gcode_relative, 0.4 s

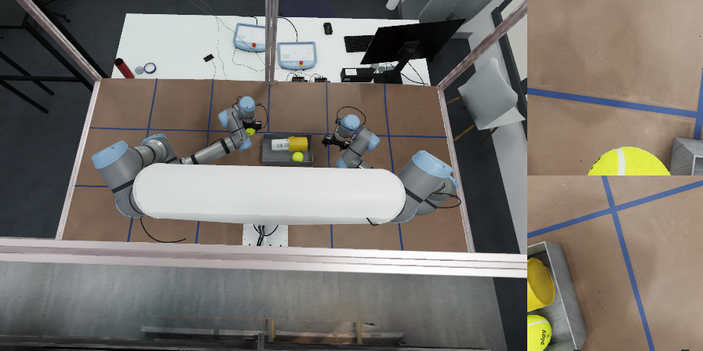R 419 -379 193, 0 0 -100, -27 -96 0, 84. L 546 103 127, -1 0 -100, 11 -99 0, 67. Camera -176 5 1581, 29 1 -96, 2 -100 0

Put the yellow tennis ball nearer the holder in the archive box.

T1 G91 G1 X-0.1 Y-10.0 Z2.8 A0.0 B0.0 C-0.7 S83.1
T2 G91 G1 X-57.9 Y-92.3 Z10.5 A0.2 B0.0 C-2.8 S27.1
